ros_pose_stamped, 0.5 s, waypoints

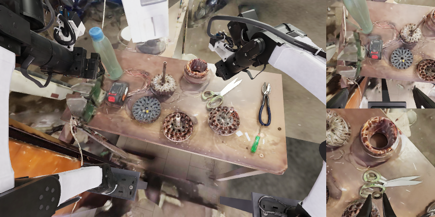R 433 -44 157, 35 26 -90, 66 -75 4, 14. L 274 354 309, 45 -1 -89, 0 -100 1, 92. Camera 20 70 647, 43 13 -89, 16 -98 -6
right_pose: {position: {x: 0.4332, y: -0.0442, z: 0.1571}, orientation: {x: -0.911, y: -0.348, z: -0.212, w: 0.060}}
right_gripper: {position: 0.0141}
left_pose: {position: {x: 0.2736, y: 0.3535, z: 0.3088}, orientation: {x: 0.973, y: 0.001, z: 0.231, w: 0.004}}
left_gripper: {position: 0.0918}

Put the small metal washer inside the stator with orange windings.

right_pose: {position: {x: 0.5106, y: 0.0179, z: 0.1274}, orientation: {x: -0.919, y: -0.275, z: -0.271, w: 0.081}}
right_gripper: {position: 0.0000}
left_pose: {position: {x: 0.2736, y: 0.3535, z: 0.3089}, orientation: {x: 0.973, y: 0.001, z: 0.231, w: 0.004}}
